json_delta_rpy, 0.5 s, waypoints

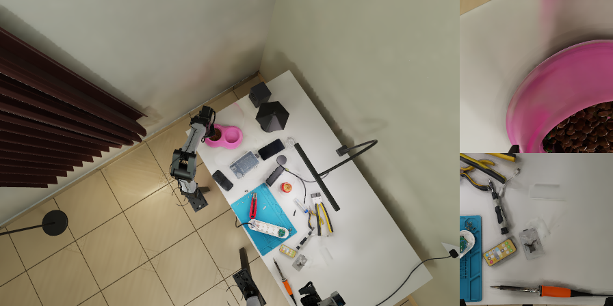R 274 -343 309, 47 2 -88, 1 -100 -1, 95. L 238 535 44, 0 -1 -100, 93 -38 1, 24. Camera 207 216 1360, 7 12 -99, 85 -52 -1

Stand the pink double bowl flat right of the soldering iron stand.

{"right": {"position": {"x": -0.1, "y": 0.1, "z": 0.2}}, "left": {"position": {"x": -1.3, "y": 0.0, "z": -6.9}, "rotation": {"roll": -0.1, "pitch": 0.7, "yaw": 0.6}, "grip": 0.26}}
